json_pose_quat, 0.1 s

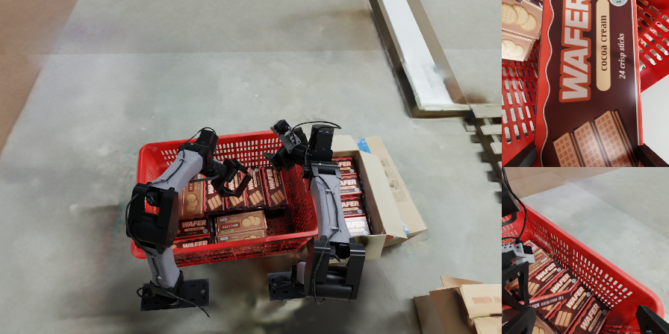R 388 -148 541, 68 56 -48, 66 -74 8, 91. L 320 -32 416, -15 -71 -69, 65 -60 48, 77. Camera -86 -44 1294, 47 -2 -88, -7 -100 -1
{"right": {"position": [0.388, -0.148, 0.541], "rotation": [0.148, -0.795, -0.326, -0.490], "gripper": 0.091}, "left": {"position": [0.320, -0.032, 0.416], "rotation": [0.340, 0.871, 0.294, -0.198], "gripper": 0.077}}

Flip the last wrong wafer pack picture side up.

{"right": {"position": [0.359, -0.192, 0.560], "rotation": [0.112, -0.905, -0.179, -0.369], "gripper": 0.092}, "left": {"position": [0.343, -0.049, 0.344], "rotation": [0.254, 0.944, 0.209, -0.040], "gripper": 0.071}}
